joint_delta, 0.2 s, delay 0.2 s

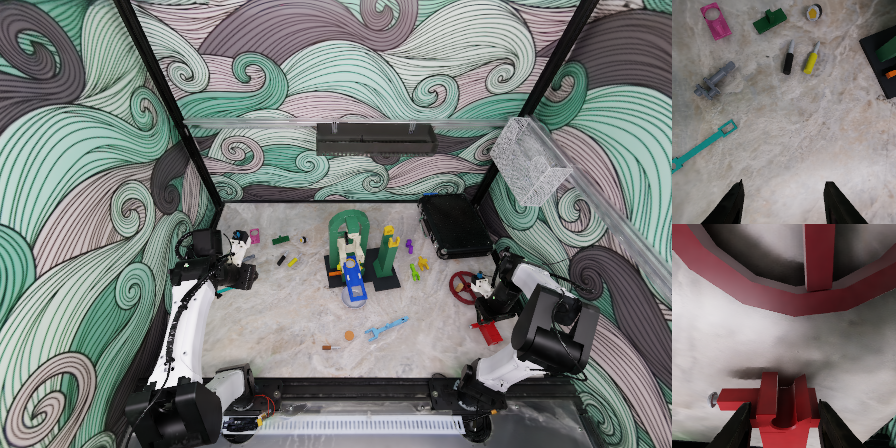R joints -27 92 54 -60 4 -36, 198 -417 38, -14 -1 -99, 17 -99 -1, 46. L joints 10 66 62 -58 14 19, 272 313 192, 49 -15 -86, -23 -97 4, 54. Camera -126 57 887, 64 0 -76, 0 -100 0

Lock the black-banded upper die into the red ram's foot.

R507448557412494507454 L479604457667578550501
